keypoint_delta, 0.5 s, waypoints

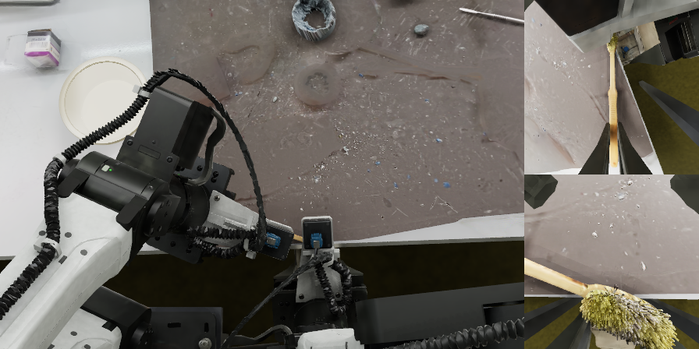R 1 890 88, -2 77 64, 100 0 3, 51. L -104 813 145, 30 95 9, -35 19 -92, 10. Camera 836, -7 97 23, 100 7 0

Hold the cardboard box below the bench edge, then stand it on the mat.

R500500500505500500496500500 L524477559495501503487506485
